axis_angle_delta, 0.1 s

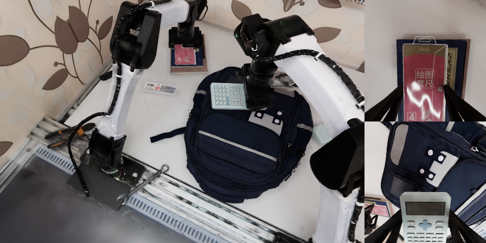R 316 -8 163, 19 -4 -98, -88 -45 -15, 78. L 529 308 41, 31 18 -93, 46 -89 -2, 76. Camera -122 2 706, 44 22 -87, 43 -90 0

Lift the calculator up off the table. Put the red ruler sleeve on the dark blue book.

right position: -0.3 -0.1 -0.9; rotation: -0.59 0.74 -0.33 2.6; gripper: 6.4
left position: 0.2 -0.1 0.1; rotation: -0.11 -0.99 0.03 0.5; gripper: 6.9
